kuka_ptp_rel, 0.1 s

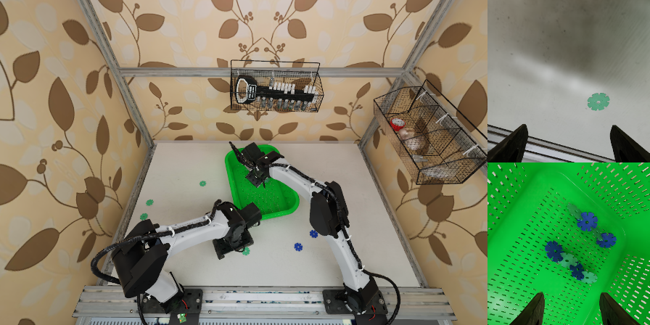R joints 38 136 123 -53 16 -13, 466 4 85, 46 3 -89, 66 -67 33, 54. L joints -53 88 57 -58 0 -77, 157 102 65, 1 -1 -100, 41 -91 1, 82. Camera -114 63 882, 64 0 -77, 0 -100 0

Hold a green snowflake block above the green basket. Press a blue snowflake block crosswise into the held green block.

R: PTP_REL {A1 0.36, A2 -0.65, A3 0.31, A4 -1.96, A5 0.26, A6 2.79}
R: GRIP(53.9)
L: PTP_REL {A1 -0.44, A2 1.54, A3 -0.35, A4 1.63, A5 0.04, A6 -0.45}
L: GRIP(82.7)
